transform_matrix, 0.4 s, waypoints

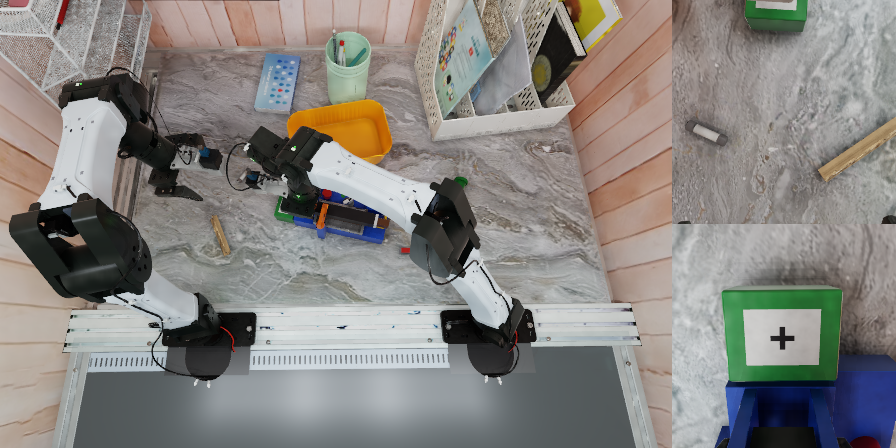R 262 99 75, 3 10 -99, 97 -24 1, 44. L 292 298 148, -7 -41 -91, -98 18 0, 81. Camera -18 20 808, 30 1 -95, -1 -100 -1
right matrix: 0.237 0.971 0.033 0.262 0.966 -0.239 0.099 0.099 0.104 0.008 -0.995 0.075; gripper: 0.044
left matrix: -0.159 -0.984 -0.075 0.292 -0.896 0.176 -0.408 0.298 0.414 0.002 -0.910 0.148; gripper: 0.081

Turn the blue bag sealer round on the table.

right matrix: 0.196 0.980 0.014 0.256 0.976 -0.197 0.089 0.101 0.090 -0.004 -0.996 0.072; gripper: 0.034
left matrix: -0.158 -0.985 -0.068 0.291 -0.896 0.172 -0.409 0.297 0.415 -0.004 -0.910 0.147; gripper: 0.080
